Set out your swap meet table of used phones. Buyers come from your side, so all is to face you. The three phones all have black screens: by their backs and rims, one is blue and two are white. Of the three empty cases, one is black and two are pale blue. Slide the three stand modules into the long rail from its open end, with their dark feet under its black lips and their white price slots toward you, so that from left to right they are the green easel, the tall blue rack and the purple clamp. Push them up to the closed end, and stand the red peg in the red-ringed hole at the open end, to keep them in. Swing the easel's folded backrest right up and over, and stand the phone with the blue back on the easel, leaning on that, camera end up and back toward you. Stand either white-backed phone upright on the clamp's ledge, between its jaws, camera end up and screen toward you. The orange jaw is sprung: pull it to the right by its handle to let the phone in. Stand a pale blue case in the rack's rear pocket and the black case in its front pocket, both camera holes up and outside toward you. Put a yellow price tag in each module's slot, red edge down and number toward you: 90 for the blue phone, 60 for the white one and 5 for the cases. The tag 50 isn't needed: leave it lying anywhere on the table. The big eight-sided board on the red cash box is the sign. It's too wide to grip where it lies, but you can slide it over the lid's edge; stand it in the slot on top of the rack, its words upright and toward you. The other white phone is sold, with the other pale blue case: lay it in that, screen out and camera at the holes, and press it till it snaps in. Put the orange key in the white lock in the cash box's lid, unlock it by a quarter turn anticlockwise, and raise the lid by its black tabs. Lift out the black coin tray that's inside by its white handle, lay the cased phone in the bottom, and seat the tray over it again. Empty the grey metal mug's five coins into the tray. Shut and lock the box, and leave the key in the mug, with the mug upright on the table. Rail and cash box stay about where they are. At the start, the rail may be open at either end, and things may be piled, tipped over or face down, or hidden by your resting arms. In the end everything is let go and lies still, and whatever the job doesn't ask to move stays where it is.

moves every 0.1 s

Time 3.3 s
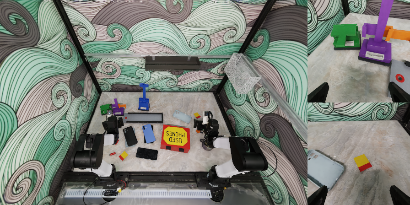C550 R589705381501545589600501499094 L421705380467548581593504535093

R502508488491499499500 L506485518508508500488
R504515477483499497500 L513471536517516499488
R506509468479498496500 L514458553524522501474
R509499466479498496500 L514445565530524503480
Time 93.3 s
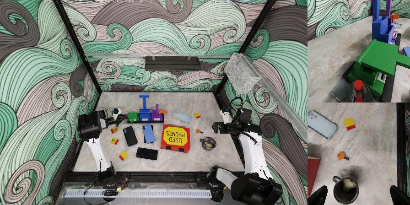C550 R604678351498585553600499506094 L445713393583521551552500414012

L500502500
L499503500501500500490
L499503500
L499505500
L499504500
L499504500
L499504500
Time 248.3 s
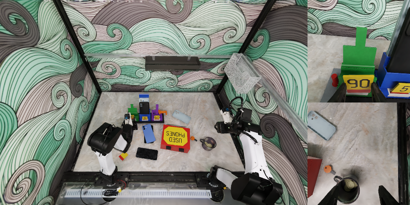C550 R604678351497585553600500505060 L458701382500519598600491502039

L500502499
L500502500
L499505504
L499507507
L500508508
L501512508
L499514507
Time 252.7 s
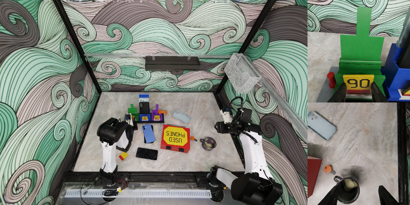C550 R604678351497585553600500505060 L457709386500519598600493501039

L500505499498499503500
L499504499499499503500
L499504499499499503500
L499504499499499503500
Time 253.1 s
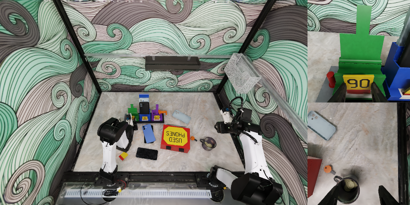C550 R604678351497585553600500505060 L457709386500520598600494501039

L499503499499499503500
L499502499
L499502499
L499502499
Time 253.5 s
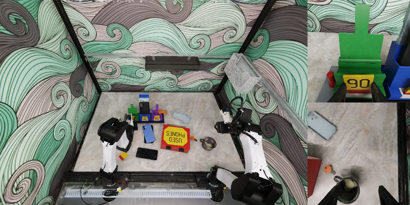C550 R604678351497585553600500505060 L457709386499520598600495502039

L499502499
L499502499
L499502499
L499502499
L499502499
L499502499
L499502500
L499501500
L499501500
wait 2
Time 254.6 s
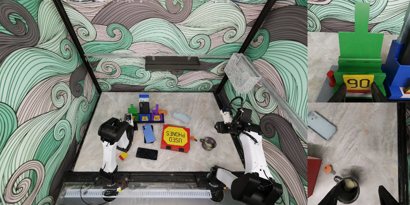C550 R604678351497585553600500505060 L457710386499520598600496502039

L500500500499500500514
L500501499499500500509
hold
L502498500
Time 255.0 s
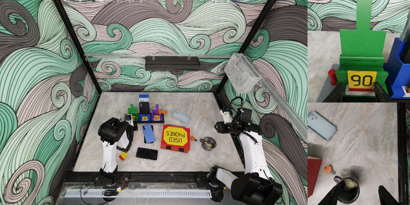C550 R604678351497585553600500505060 L457711386498521598600497503049

L502497500
L502497500
L502497500
L501496500
L501496500
L501496500
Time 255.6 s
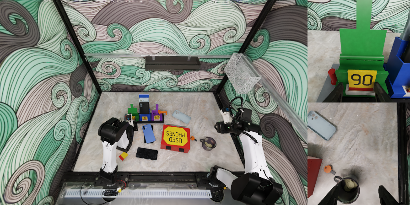C550 R604678351497585553600500505060 L457711386498522598600497503049

L501497500
L500498500
hold
hold
R486504500497503502500 L500497488497501501500
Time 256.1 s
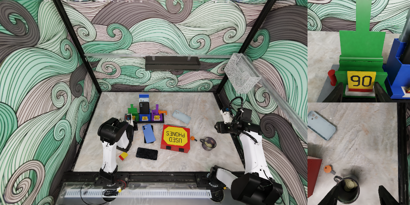C550 R604678351497585553600500505060 L457710386498521598600497503049

R472507500495506504500 L498495476494500503500
R452511501492505505500 L492499470488500506500
R442514500490505505500 L489506472483500510500
R435518500488505505500 L482513475478500512500
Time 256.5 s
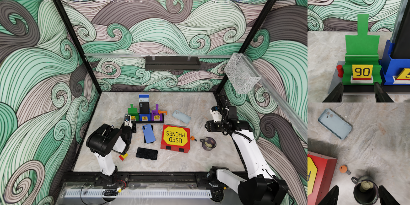C550 R586680352491588547599505510060 L456704378499527596600499501049

R432519501488505504500 L479519474474500514500
R430517502489504502505 L477519472474501513500
R429512504490503500505 L478520471473501513500
R429509506492502499505 L480519470472502511500
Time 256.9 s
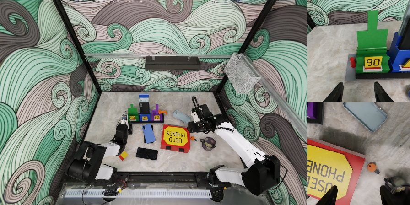C550 R559687352486593533598509516064 L449702371496541591600508501049

R430510505492502497500 L481516471473503510500
R432512503492502495500 L481509472473503508500
R433513501492501493500 L482505472473504507500
R435513501493500491500 L482502469472505505500
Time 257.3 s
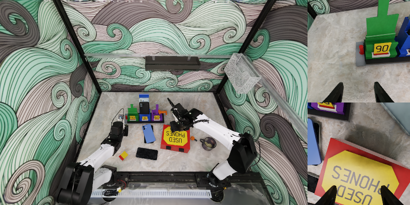C550 R533691353488596523597507521066 L443699365494557582599513499049

R437514501494499490500 L482500466471506503500
R438514502496499490505 L482496461469507500500
R440515502497498489505 L484493459468508498500
R441518504499498491500 L483486459470508494500
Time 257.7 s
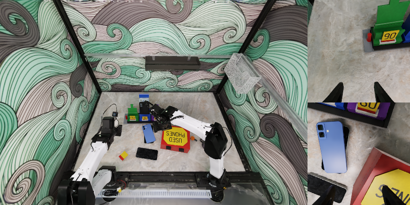C550 R507696355491598519596503527070 L435692358496573568599511495049

R442521505501498492500 L483482460472508491500
R454526506502499495510 L481479467477505490500
R463529507503499497510 L482478474481505490500
R484528503502500496511 L484482486488503493500
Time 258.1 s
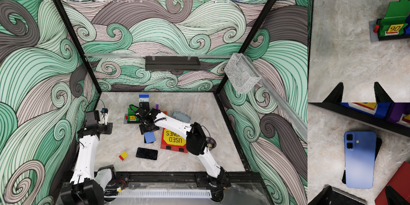C550 R489704355492598519595501532081 L424681352500583556600503496049

R495523502501500496506 L484484495494501496500
R501513503502501497500 L493492498496501498500
R503508503502501497500 L499498499497502498500
R505508502501501496500 L502502499496502498500
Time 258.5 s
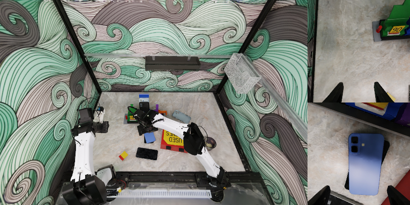C550 R487707356491598520594502533085 L421678351501583555600501496049

R506509501501501496500 L502502499496502498500
R507509501501501495500 L501502500497502499500
R507509501501501495500 L501501500497502499500
R506508500500501496500
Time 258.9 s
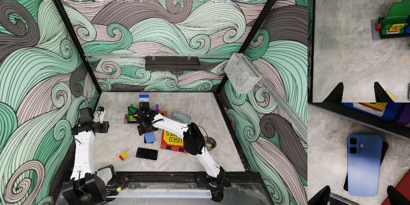C550 R488707357492598521595500532085 L422678351502585553600501495049

R505507499500501497500
R504505498
R503502499
hold
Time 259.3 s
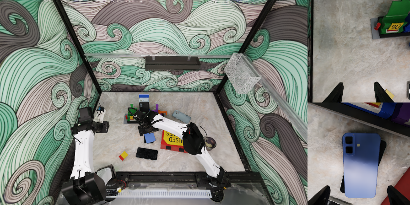C550 R489709357495598521595498532085 L422678351503585552600500494049

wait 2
R499508504500501500500
R499515508501502500500
R498518509
R499519509
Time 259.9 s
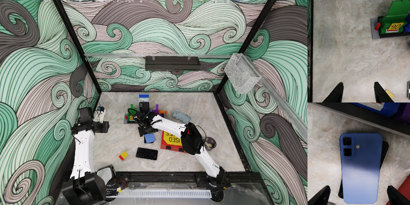C550 R489713357497598521595497531085 L422678351503585552600500494049

R499515508
R499512508
R499510508
R498507508
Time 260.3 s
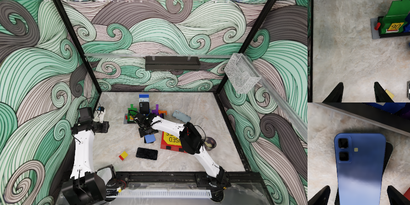C550 R489717358497598521595497530085 L422678351503585552600500494049

R499507506
R500508505501500500500
R501509504
R501507504
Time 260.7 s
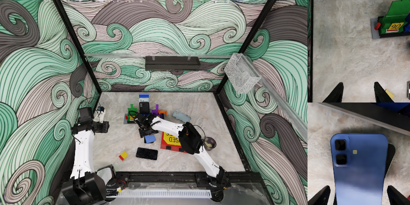C550 R490720358497598521595496530085 L422678351503585552600500494049

R500505504
R500502504
R499500505
R499500504
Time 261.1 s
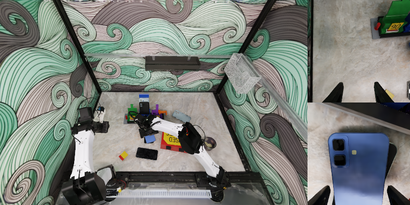C550 R490720358497598521595496530085 L422678351503585552600500494049

R499500504
R500501504
R500501503
hold
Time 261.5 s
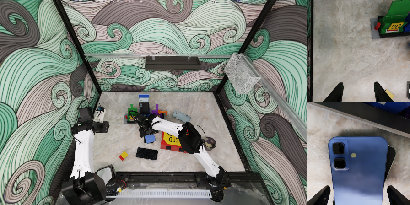C550 R490720359497598522595497530085 L422678351503585552600500494049

hold
hold
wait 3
R500500499499500500460
R500500499499500500460
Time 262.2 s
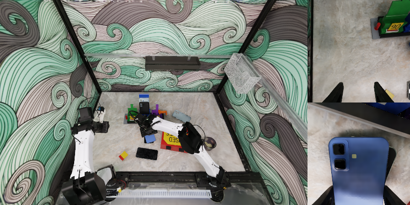C550 R490721359497598522595497530071 L422678351503585552600500494049

R500500499499500500460
R500499499500500500460
R500500499499500500460
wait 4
R500485501502499499490
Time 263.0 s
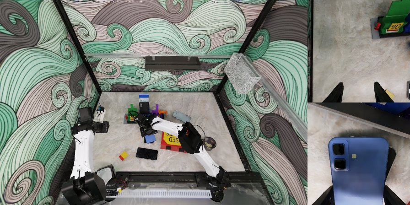C550 R490720359497598522595496530071 L422678351503585552600500494049

R499471503504499499490
R485452513517496504490
R469437523531494511490
R461426525543494515490
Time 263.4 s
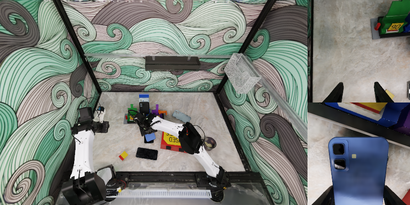C550 R488717362498595531594492533071 L422678351503585552600500494049

R453412521550493520490
R453405519553496522490
R455404522553499524490
R461410526550503524490
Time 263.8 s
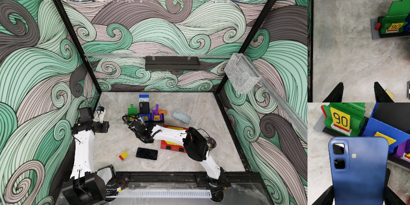C550 R477704362483575564591487539071 L422678351503585552600500494048

R466415526546505523490
R472418527543507523490
R475418527541508522490
R479426527538510521490
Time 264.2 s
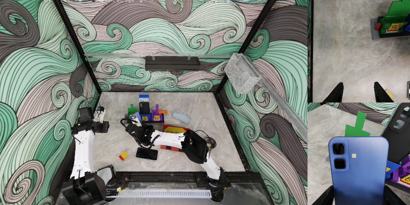C550 R469693368477547585592484534071 L422678351503585552600500494048

R483435526535512519490
R484451527530514517490
R484457528527516517490
R484455527523514518490
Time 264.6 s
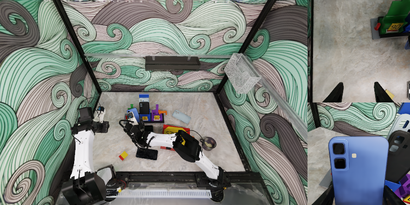C550 R464692376483525595595479523071 L422678351503585552600500494048

R486449523520511520490
R491447517517509519490
R494450516515508519490
R497455516513508517490
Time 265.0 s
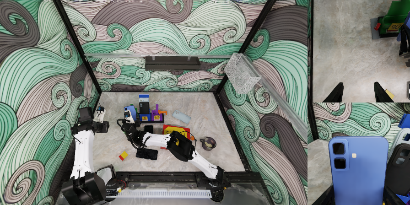C550 R459689381486514598597483516071 L422678351503585552600500494048

R499461516511508516490
R501465516511507515490
R501466514510506515490
R501466514510506515490
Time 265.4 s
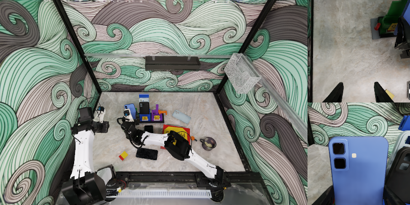C550 R458689386490509599598484511071 L422678351503585552600500494048

R500465513510505516490
R500464512510505516490
R500465512510505515490
R501466511509505515490
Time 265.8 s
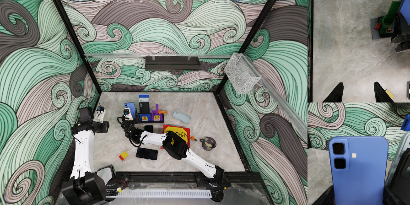C550 R457690389493505600599486508071 L422678351503585552600500494048

R501467511509504515490
R502468510508504514490
R502467510508504515490
R502467510508503515490
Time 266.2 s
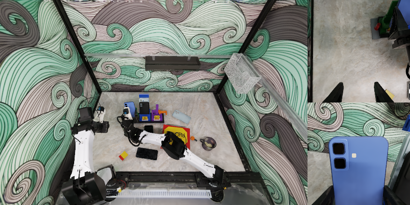C550 R456690391496502600599487505071 L422678351503585552600500494048

R503467511508502515490
R505467511507502515490
R506467511507502515490
R506468510507501514490
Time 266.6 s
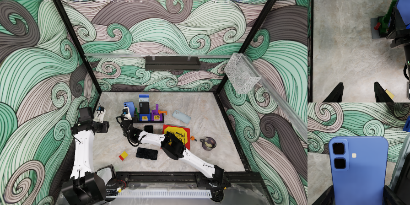C550 R455690391497501600599487504071 L422678351503585552600500494048

R507468510507501514490
R507468510506501514490
R507468510506501514490
R507468510506501514490
R506468509506501514490
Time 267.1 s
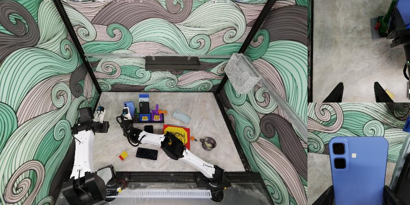C550 R455689391496501600599488504071 L422678351503585552600500494048

R506469509506501514490
R506470509506501513490
R506473508505501512490
R506477507505501510490
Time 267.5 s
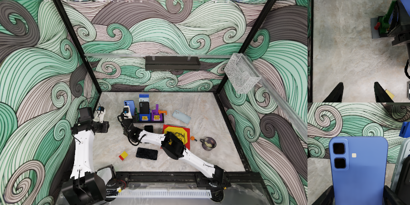C550 R457686394497498600600494502071 L422678351503585552600500494048

R505481505504501508490
R497488495502499504490
R487495484500497500490
R485498481499496499490
